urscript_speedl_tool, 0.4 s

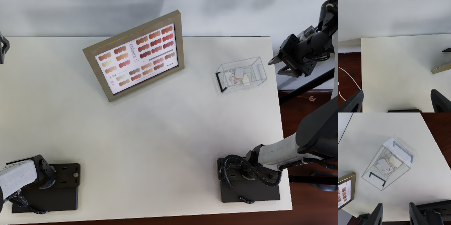R 358 700 294, -28 96 1, 77 23 -60, 36. L -354 541 260, 1 88 48, 100 -1 0, 94. Camera 867, 7 97 21, 100 -7 0

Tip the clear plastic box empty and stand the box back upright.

speedl(in_tool([0.011, 0.012, 0.066, 0.09, -0.41, 0.55]), a=5) # right
rq_move(158) # right
speedl(in_tool([0.000, 0.000, 0.000, 0.00, 0.00, 0.00]), a=5) # left
rq_move(0) # left
